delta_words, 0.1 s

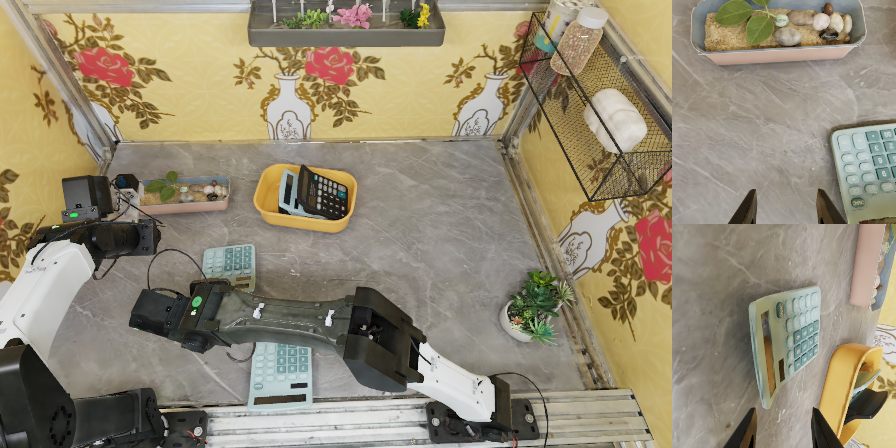R -219 720 329, -13 73 67, -5 -68 73, 35. L -369 677 433, 1 82 57, 100 -2 2, 37. Camera 829, 1 82 57, 100 -2 0

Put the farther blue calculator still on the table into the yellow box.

R right 2 down 9 away 1 tipaway 2 ccw 1 tipright 4 close 1 L left 6 down 3 near 2 tipnear 1 ccw 1 tipleft 1 open 1
